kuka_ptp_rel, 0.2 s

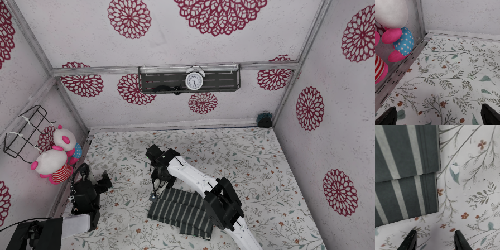R joints 44 139 126 -64 -6 -112, 361 76 63, 10 23 -97, 37 89 25, 41. L joints 6 90 23 48 -14 -3, 386 379 104, 90 32 -31, 33 -94 -1, 92. Camera -61 -44 887, 69 -1 -72, -3 -100 -2

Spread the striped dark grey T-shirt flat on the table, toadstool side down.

R: PTP_REL {A1 0.52, A2 2.78, A3 5.01, A4 -3.28, A5 0.32, A6 -1.05}
R: GRIP(39.7)
